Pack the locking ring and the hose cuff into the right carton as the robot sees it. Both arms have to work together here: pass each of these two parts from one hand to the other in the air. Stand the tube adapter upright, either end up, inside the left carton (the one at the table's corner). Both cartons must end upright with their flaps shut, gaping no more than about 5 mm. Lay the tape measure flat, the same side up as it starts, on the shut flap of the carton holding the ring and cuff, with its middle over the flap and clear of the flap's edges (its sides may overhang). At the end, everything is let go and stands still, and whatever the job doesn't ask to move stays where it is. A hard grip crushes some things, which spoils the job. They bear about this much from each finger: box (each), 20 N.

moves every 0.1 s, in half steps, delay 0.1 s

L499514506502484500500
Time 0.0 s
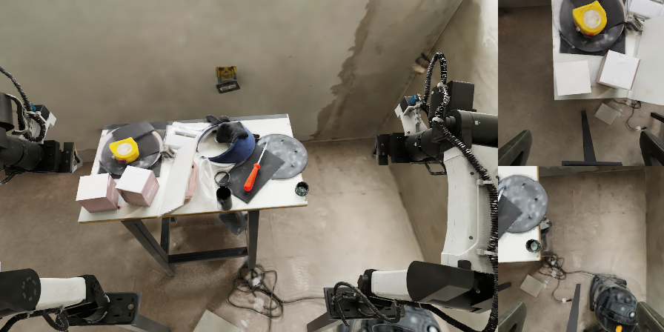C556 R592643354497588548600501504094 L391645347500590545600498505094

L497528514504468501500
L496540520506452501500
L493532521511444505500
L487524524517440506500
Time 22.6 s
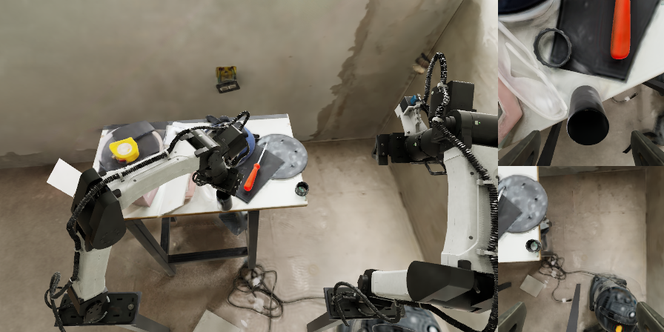C556 R592643354497588548600501504094 L486692360511597522592499461077

L499566485495502505500
L490560481492500507500
L491538486495500505493
L490524488495500503493
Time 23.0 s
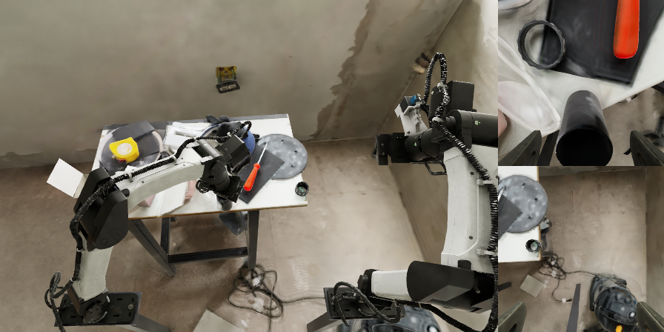C556 R592643354497588548600501504094 L486700358509598520592500461073

L494514490497500503486
L493512492497500503486
L494512490497500503486
L494512490497500503486
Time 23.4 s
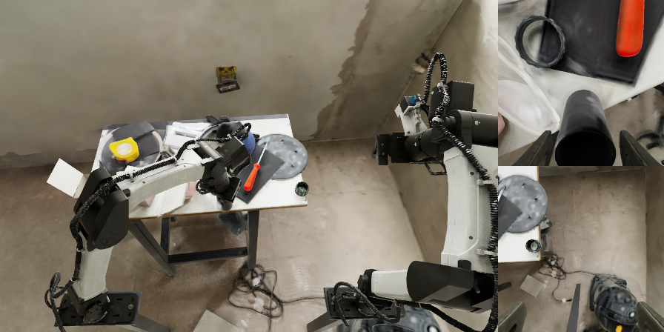C556 R592643354497588548600501504094 L486700358509598520592499461054

L493512492497502503486
L493510494498500502486
L493508494498500502486
L495508495498500502486
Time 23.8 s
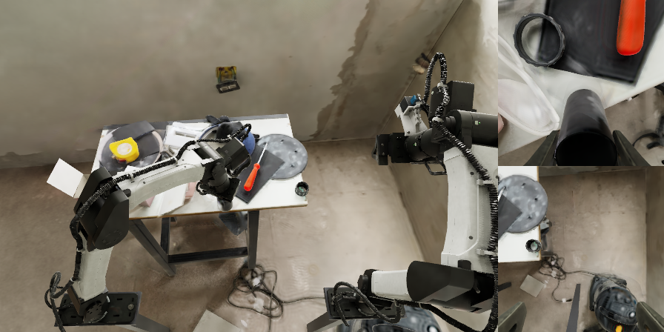C556 R592643354497588548600501504094 L486700358509598520592500461046

L495508495498500502493
L495508495498500502493
L495460495498500502493
L495414495
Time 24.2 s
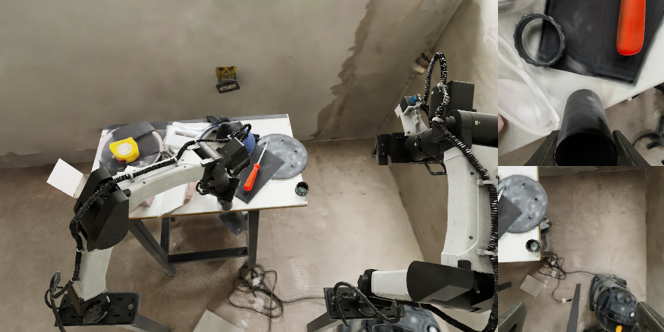C556 R592643354497588548600501504094 L486700358509598520592500461046

L497366497
L497336497
L459350489495498503490
L421378479490494510490
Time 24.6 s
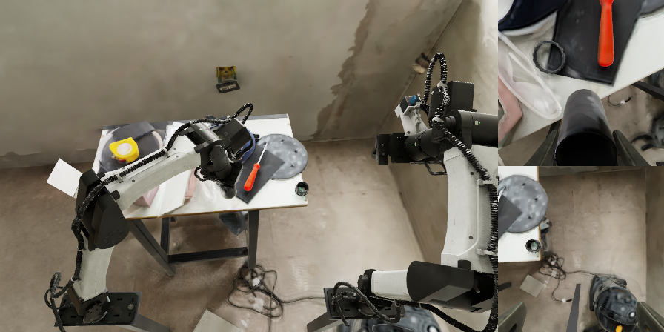C556 R592643354497588548600501504094 L489680361514596524592497461046

L389434474484490515490
L375458481487486512490
L372464485492484507490
L405452484498490500490
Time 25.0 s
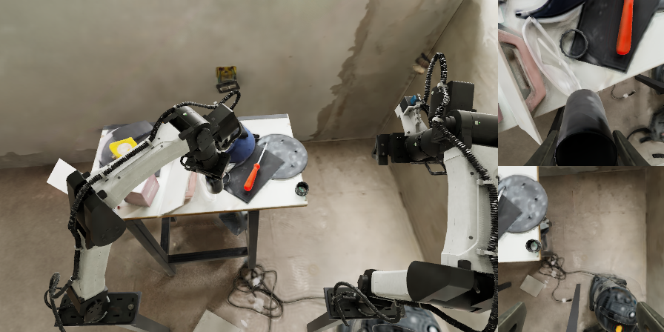C556 R592643354497588548600501504094 L474675359504598517595501469046

L417444488505492495490
L416450492505494495490
L401460493505492495490
L422458501506494493490
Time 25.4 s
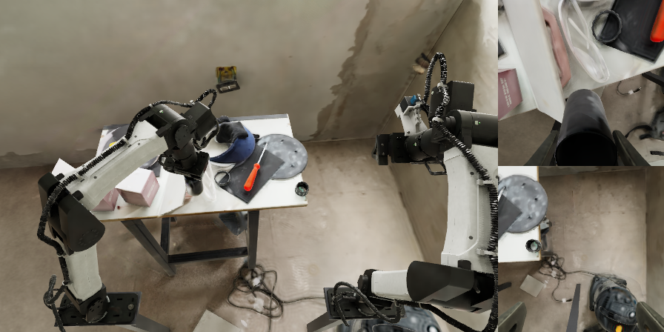C556 R592643354497588548600501504094 L461673358501599516597503475046

L428456503508494492490
L430458503510494490490
L415464498508492492490
L431460499508494492490
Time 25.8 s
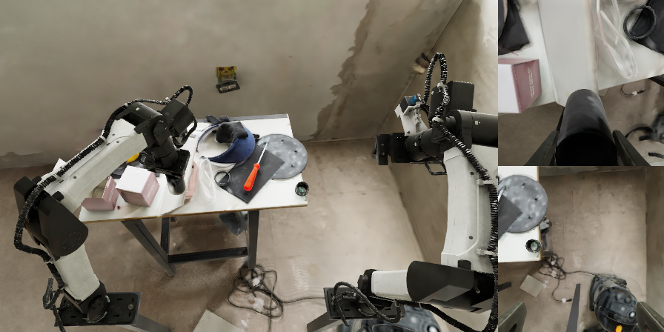C556 R592643354497588548600501504094 L450673359499599515598504481046

L434458502510494490490
L432460502510496490490
L416466498508494492490
L434462500510496490490
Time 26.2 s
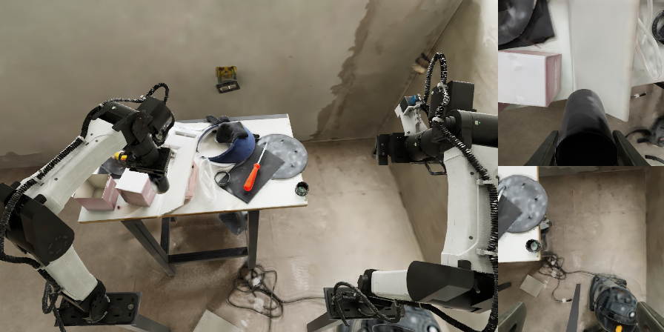C556 R592643354497588548600501504094 L438672359498599515599504487046

L437462499510496490490
L435464498510496490490
L423466498510494492490
L435466498510496492490
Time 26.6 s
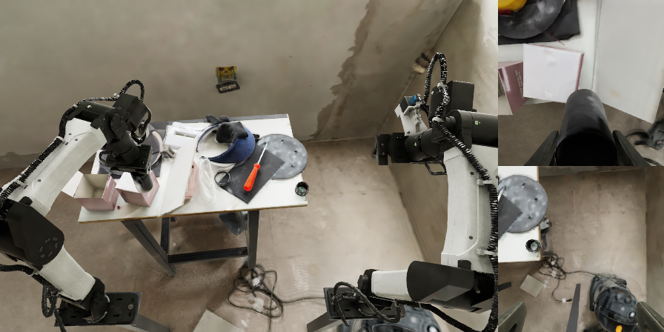C556 R592643354497588548600501504094 L423672360497599515600503496046

L437466499512498492490
L435466498512498492490
L421466497510494492490
L439466499511496494490
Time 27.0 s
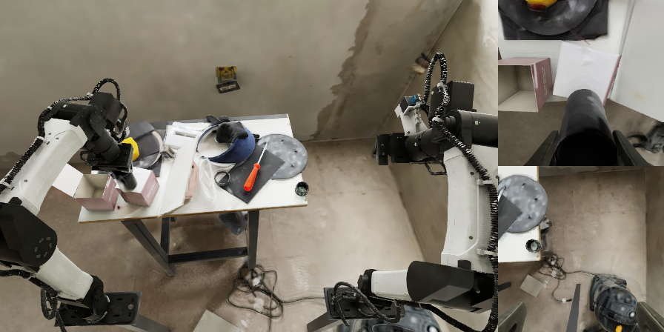C556 R592643354497588548600501504094 L411671361497599515600503502046

L441466497511498494490
L439468497511498494490
L429468497512496492490
L437468497511496494490
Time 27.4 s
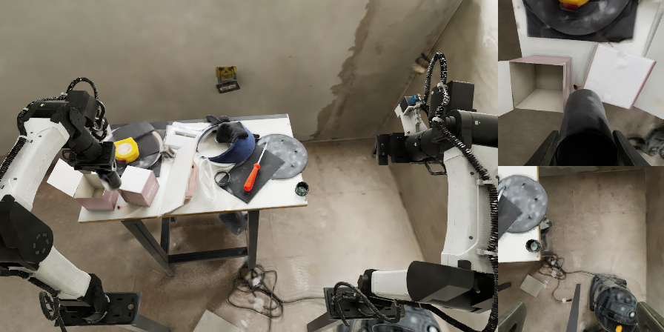C556 R592643354497588548600501504094 L401671361496599515600503507046

L451474498513502495490
L465478501513506495490
L469482501511508494490
L469480499511506494490
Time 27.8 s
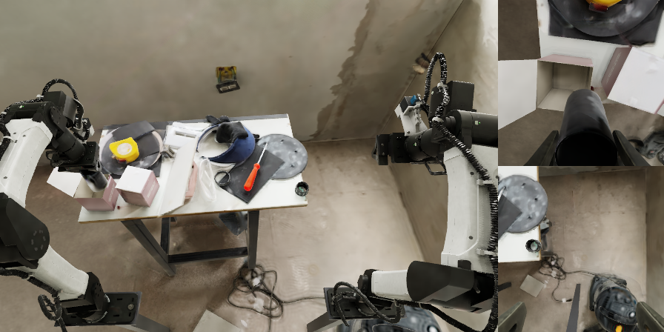C556 R592643354497588548600501504094 L391672360496599515599503511046

L475482501511508494490
L482482500511508494490
L485484501511508496490
L487482501511506496490
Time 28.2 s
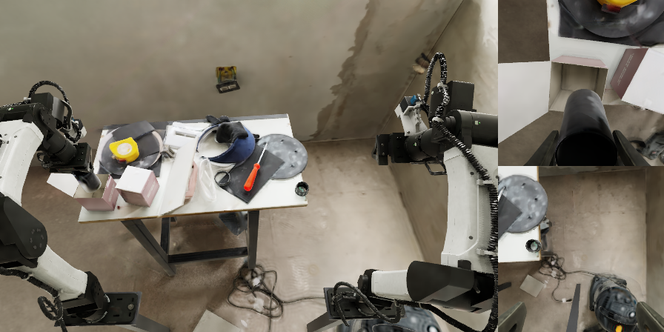C556 R592643354497588548600501504094 L386673360496599515599502510046

L487482501511506496490
L485482503509504496490
L489482502510504494490
L495480503510504494490
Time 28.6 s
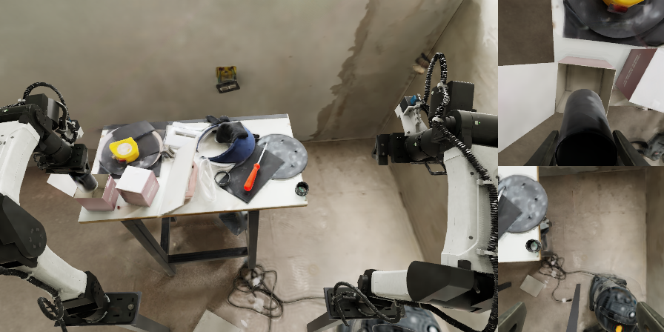C556 R592643354497588548600501504094 L384673360496599516599503510046

L501480504510504494490
L503480503509504496490
L503480505509504496490
L503480505509504496490
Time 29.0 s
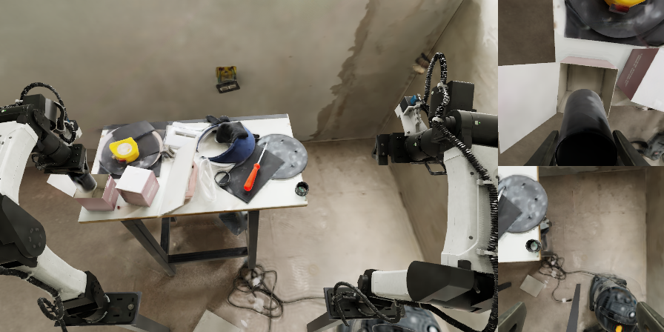C556 R592643354497588548600501504094 L384673360497599516600502509046

L502482502509504496490
L500482502509502498490
L502482502508502500490
L502484502506500501490
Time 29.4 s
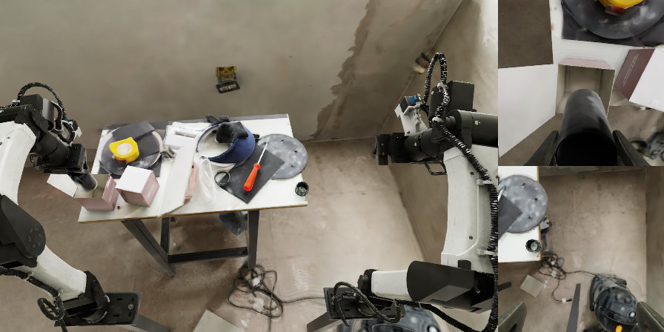C556 R592643354497588548600501504094 L384673360499598518600500508046

L502486500
L500492502
L500494502
L500496502
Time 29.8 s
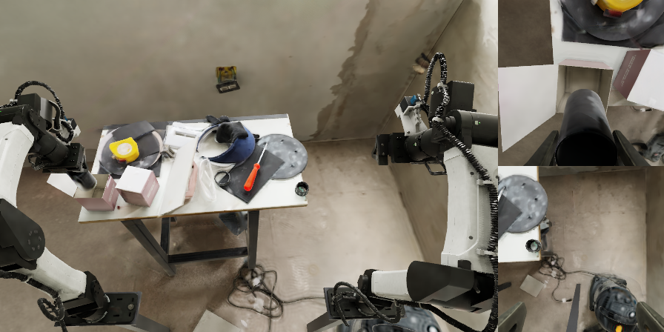C556 R592643354497588548600501504094 L384671360499598519600500508046

L500496502
hold
hold
hold
hold
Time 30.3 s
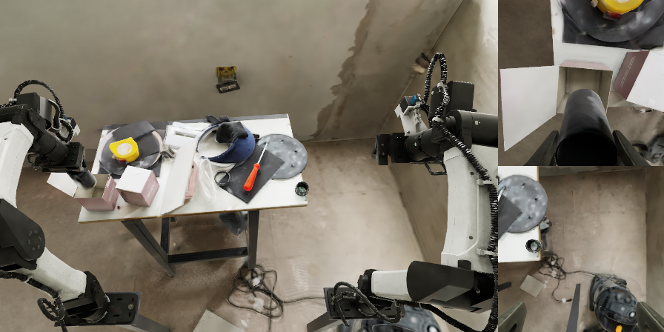C556 R592643354497588548600501504094 L384671360499598520600500508046

hold
L499510516506510501490
L497520534511520505490
L493550541511518505490
L494580538510514502490
L499578524502510498490
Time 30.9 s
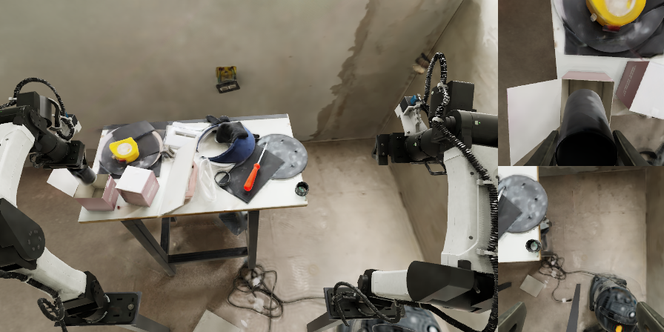C556 R592643354497588548600501504094 L383674364497597525600502503046

L500582518502508498490
L500586518504506499490
L502590511
L504592499497504497490
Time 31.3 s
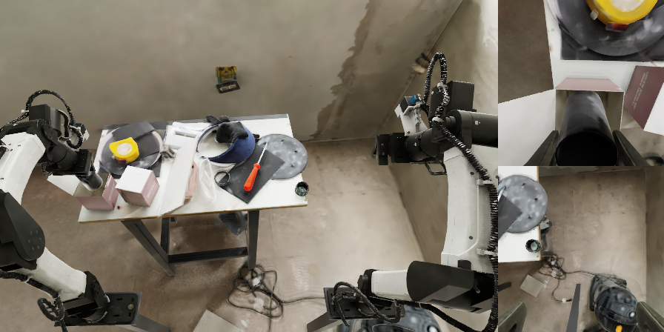C556 R592643354497588548600501504094 L383685365498597525600502501046

L505592497495504497490
L509588486489504495490
L511578478485504495490
L509558486489504495514
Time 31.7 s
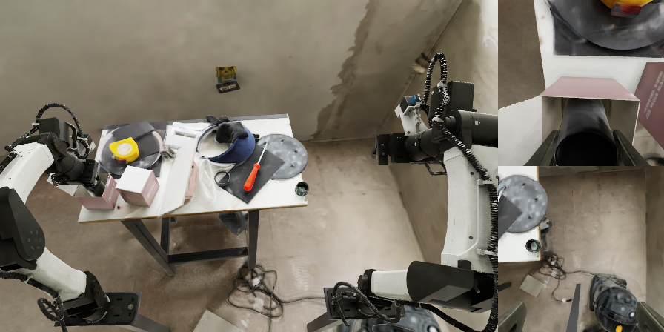C556 R592643354497588548600501504094 L383693364498597525600502501046

L507550487489504495512
L506544489489504495508
L506542489489502495500
L507544487489504495500
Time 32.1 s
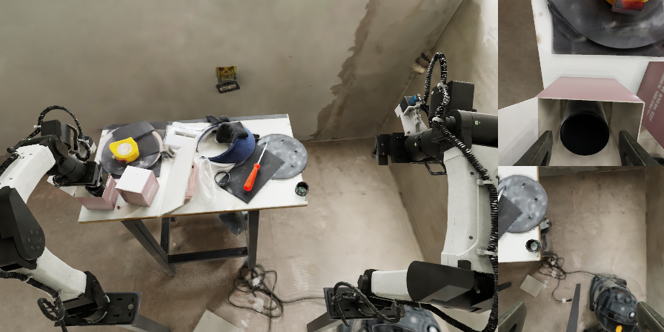C556 R592643354497588548600501504094 L383694364498597525600502501057

L507544487489504495500
L512518466479502491500
L517482449472502490500
R483508504500492500500 L510440455479504491500
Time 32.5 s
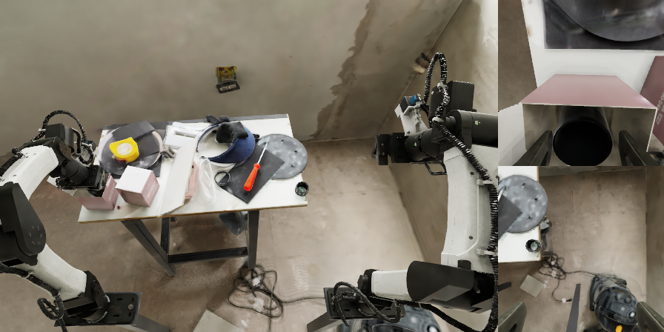C556 R592643354497588548600501504094 L384698361500598519600500500057

R467518509500486500500 L501412469487506493500
R452526514502478500500 L494400478495506495500
R462520514504482501500 L495424476495504497500
R462512516508482502500 L488426471495504497460
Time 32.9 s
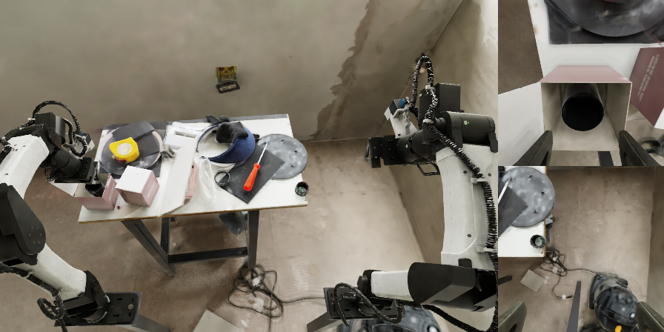C556 R587648355493589544599502511094 L383686362502598518600499497057

R455510519510478502500 L479422467495502495460
R444516521510474502500 L467404472499500496472
R456508515510478502500 L477426475499500496491
R457506517510480502500 L471448481498500498500
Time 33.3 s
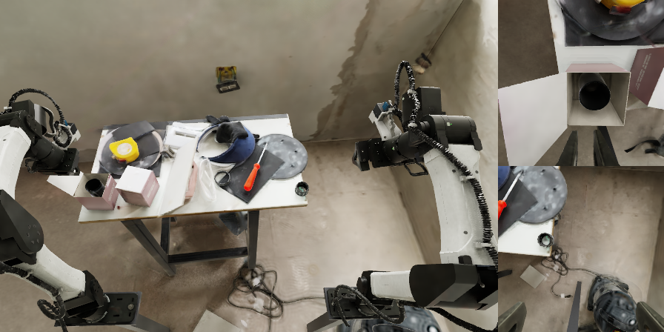C556 R582651357490589544598502519094 L378676362501598521600499498011

R455506517510478502500 L458464485497498497500
R445514519510474502500 L437456497502496500500
R456512515507478504500 L447464499
R446518521507474504500 L453484500504492501500
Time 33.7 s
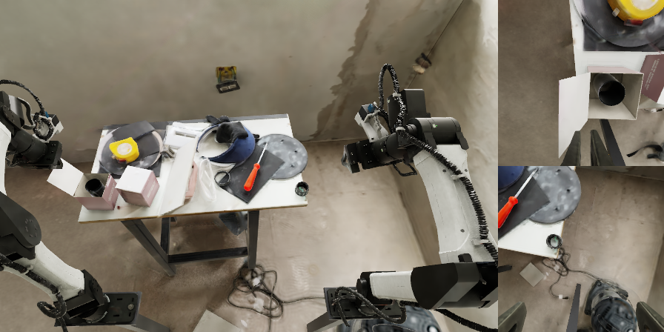C556 R575654358485589544596502530094 L368668363498597525600501501009

R433524526509468504500 L456502503504486499500
R442522522507472504500 L465504503502488498500
R435528525505470503500 L453508510506484501500
R432532530505468503500 L444508521509480504500
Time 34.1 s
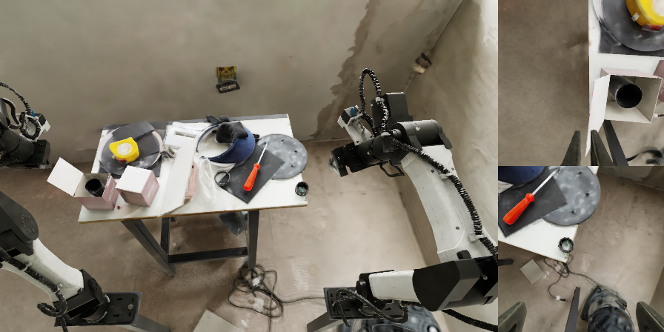C556 R567657360479588543591502541094 L362670362498597524600501505009

R441530526505472503500 L453502520511482505500
R435534527503468505500 L473524511506470499500
R430534528505466505500 L494546499501458496500
R440526524505472505500 L502544492499462496500
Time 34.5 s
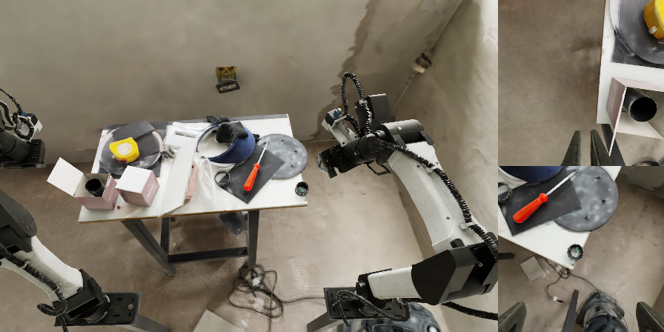C556 R558661363473587540585502553094 L358675364496596526599500516009

R440528520505472505495 L525522487498464500500
R444526521505474505495 L549496492501466504500
R436528523505470505500 L573490485499464504500
R432536522503468505500 L580484491505460505500
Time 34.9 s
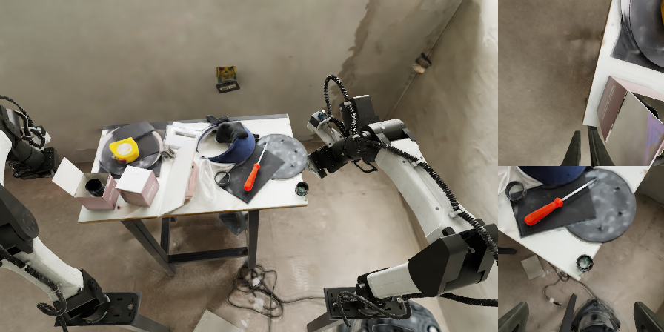C556 R551665366467587538578502563090 L366682362497598520596497529009

R430538522503466505500 L574484500512452509500
R434534520503468505500 L564486508514452509500
R432534520503468505500 L557502510514456509500
R428532521505466505500 L548516513514460509500
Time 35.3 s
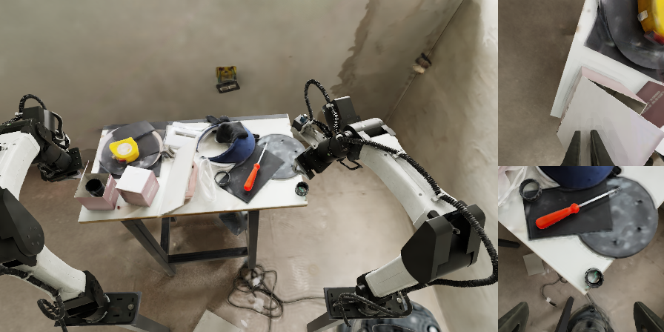C556 R542671368462587532569503573090 L380684363493598521590497543009

R432526520505468505500 L539522509514466509500
R425524523507466508500 L527532500508472508500
R420522528508464508500 L516538491507476508500
R431510526508468508500 L504526491505480507500
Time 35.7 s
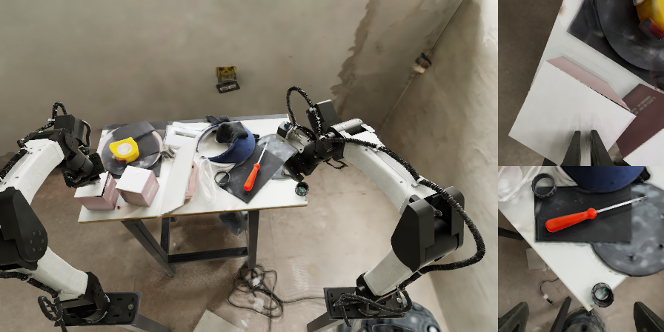C556 R533678370458587525558504582090 L389693362491598519586498552009

R425512527508466510500 L498510491505486507500
R418514527508464510500 L499514487499490506500
R431510524508470510500 L499514487497492505500
R428516521506468510500 L510486490500484508500
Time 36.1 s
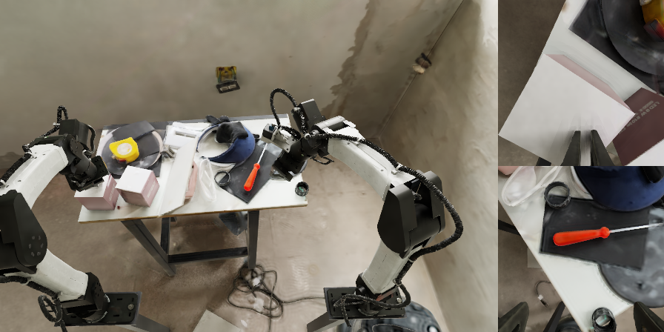C556 R524682373454586520545504589090 L389693362489597522583498555009

R428518519506466510500 L521458490506476511500
R432512520506470510500 L523452491508476512500
R424522518507466508500 L533444497512470513540
R418526519505462507500 L533436501519460518540
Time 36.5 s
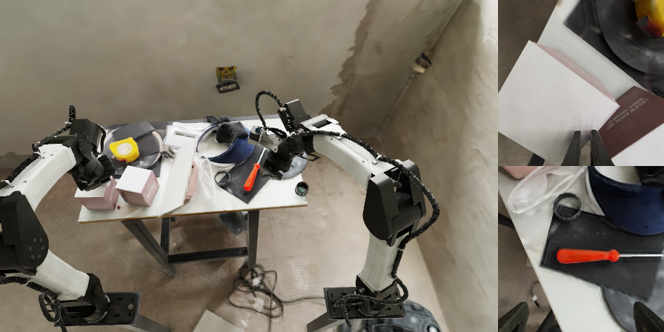C556 R516686376451586515534504594090 L394692363485596521580499560027

R433516516505468507500 L520438500517466518540
R432526512503466507495 L527446500519462518540
R429532507501462506495 L531452501520456521537
R439524505499470506500 L516458499518462520517
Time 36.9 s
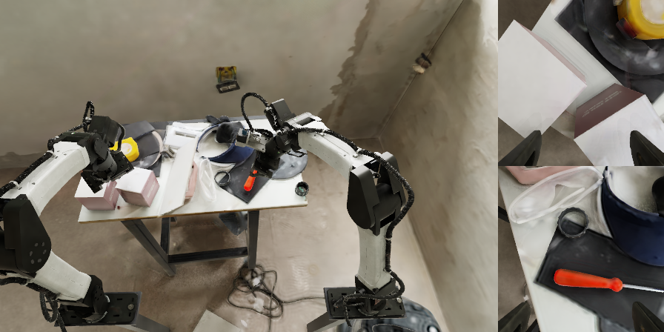C556 R507689380448584511522501598086 L402689364478594525573499568083

R440540495495470505500 L528464504518462520500
R441550487493470503500 L527472506518458522500
R451538491493476503500 L515476505514462521500
R454548486491482502500 L518482502512466519500
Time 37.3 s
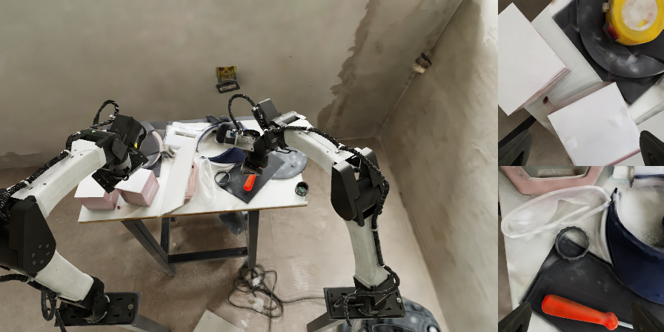C556 R497695383445583506508498600085 L413686367469590530563495577093

R461548483491488502500 L507484497510466519500
R460548487493492503500 L506484499510468521500
R459542493495494503500 L506484499510474521500
R466528497497494505500 L501490496508478518500
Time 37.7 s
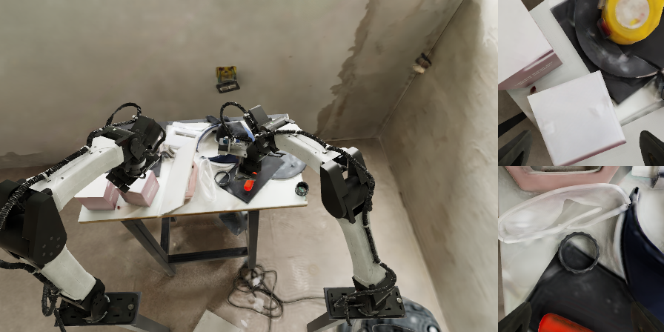C556 R493702381446584501505501600085 L418687368463588530554494584093

R475514501499496506500 L491494494506480518500
R483504504499498506500 L487496495506482518500
R483502504499498506500 L488496497504486517500
R485502503 L488496497505488515500
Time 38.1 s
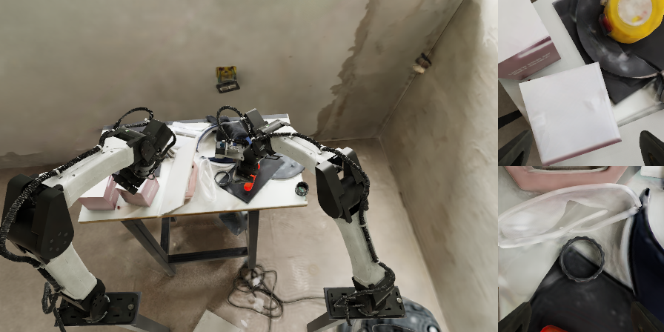C556 R492703381446584501504501600085 L419689368459587529549493587093

R485506501 L490496498505488515500
R488508497 L492496498505488515500
R491508496 L490494500505490515500
R493502496 L488490499505492513500
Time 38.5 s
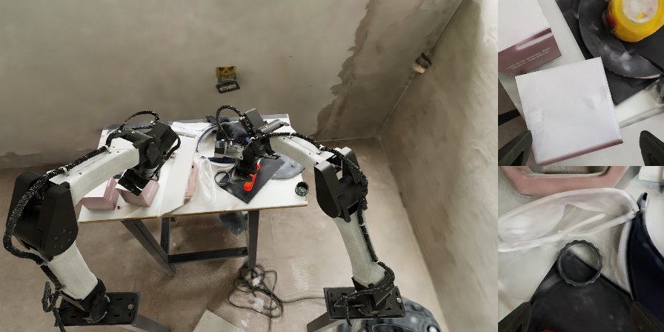C556 R491704381445584500503502600085 L421691368458586528546494588093

R494496499 L484484501505494513500
R496494499 L484482501505496513500
L484482501503496513500
L484482501503496513500
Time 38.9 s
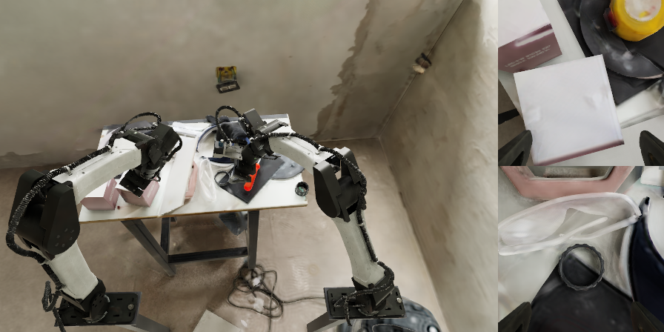C556 R490704381444583500503502600085 L421692368457586528545493589093

L486484499504496511500
L488488497500498510500
L491492494498498508500
L495496495
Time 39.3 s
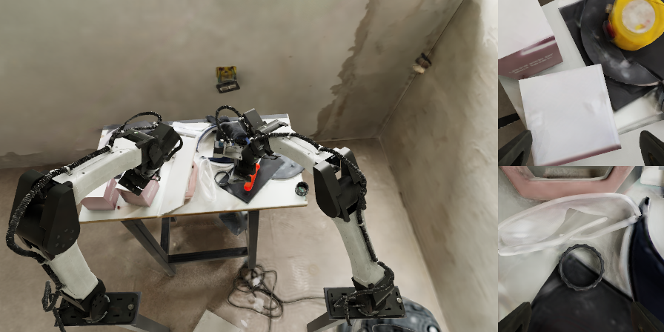C556 R490704381444583500503502600085 L419690368452583530544493590093

L497500495
L499502496
L500502498
hold
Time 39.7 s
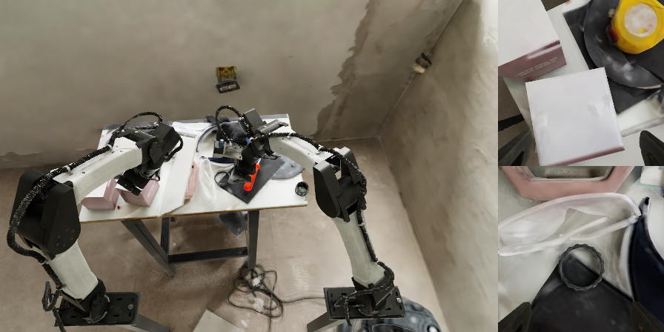C556 R490704381444583500503502600085 L419689368451582529544495590093

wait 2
R484516501500500500495 L500502498
R467530501500500500495 L499504496
R458538503 L497504493498500500500
R458540505 L498504491
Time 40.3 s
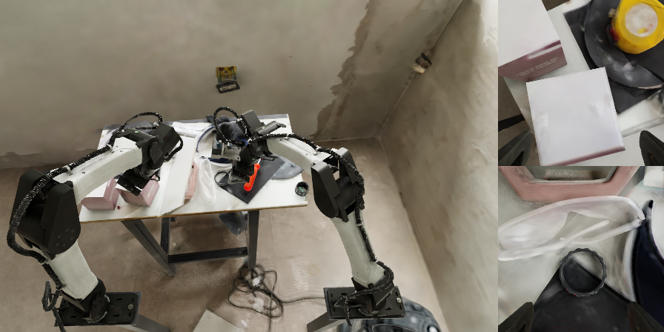C556 R486707380444583498502503600081 L419689368451582529544495590093

R474526509 L498506491
R482516515 L498510491496498499500
R488512518506504499500 L498516491
R488512518506504499500 L498516491494498501500
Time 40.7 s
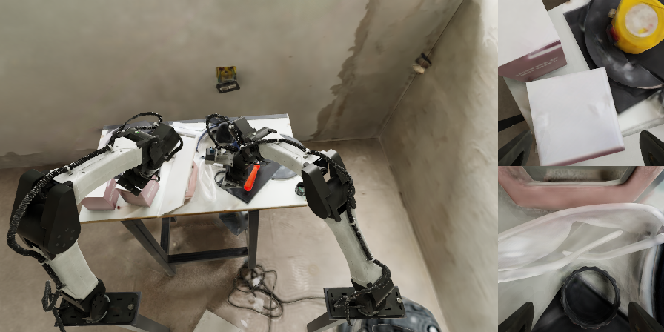C556 R483710379444583498502504600081 L418690368451582528543495590093

R491518514 L498518491494500501500
R491520512 L498520491494500501500
R491522514 L498518491494500501500
R493518515 L498518491494500501500
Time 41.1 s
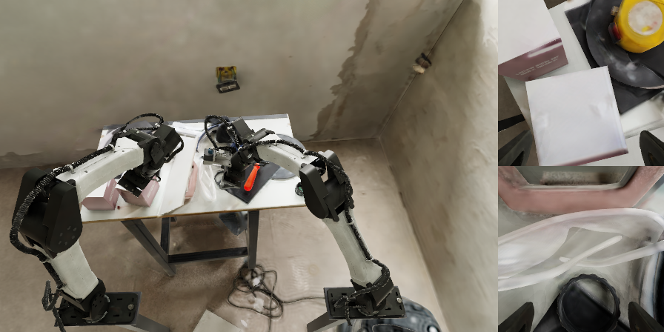C556 R481712379443582498502504600081 L418691367450582527543496590093

R497514514 L498520491493500503500
R499508514 L497522493491500502500
R499504514 L497518493494500501500
R501504513 L497512493
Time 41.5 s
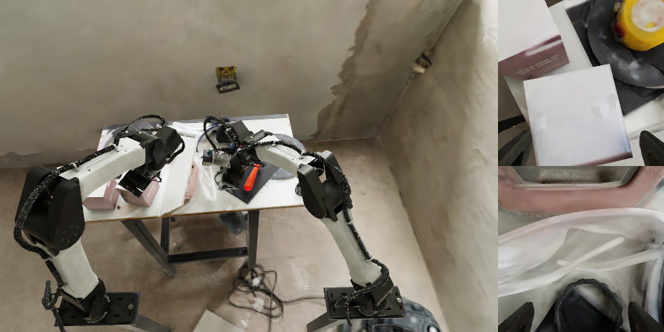C556 R481713379443582498502504600081 L418693367449582525543499590093

R501504513 L497510493
R500504510 L497510493
R500504508 L497510493
R501504504 L497510493
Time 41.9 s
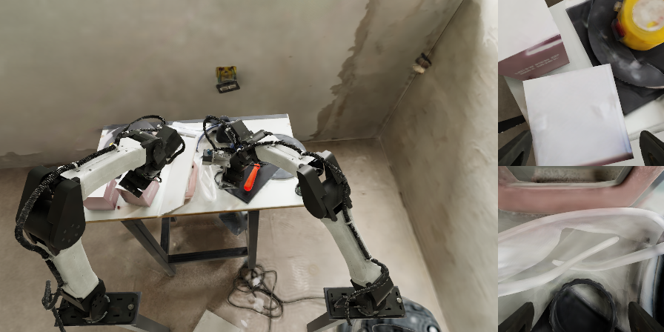C556 R481714381444583500503502600081 L418693367449582525543499590093

L497510493
L497510493
L499510494
L499510494
L499510494
L499508494
L501508494
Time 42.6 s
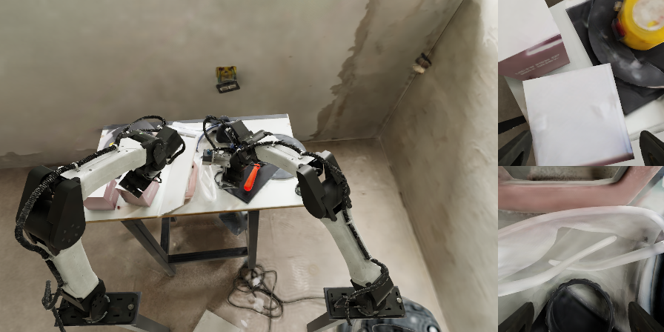C556 R481714381444583500503502600081 L418693367449582526544499590093

L501508494
L501508494
L501508494
L501508494
L501508494
L501508494
L501508494
R500502500 L499502494499498496500
R500504500 L498496491501498496500
R500504498 L498490489503498495500
R500504498 L498490489503498495500
R500504498 L499490494503498495500
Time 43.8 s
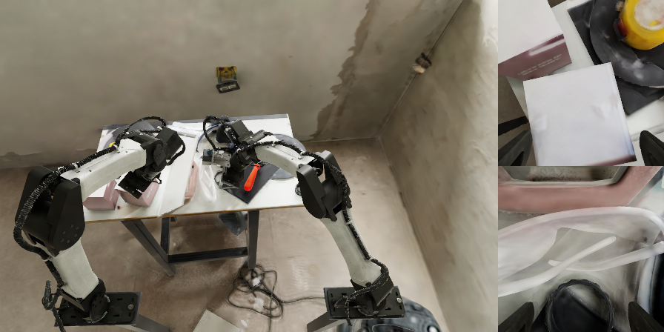C556 R481714381444583501503501600081 L418693366448582525544500590093

R503506497 L502494500503498495500
R503506497 L502498502501498496500
R503506497 L502502502
R503506497 L503506503498498498500
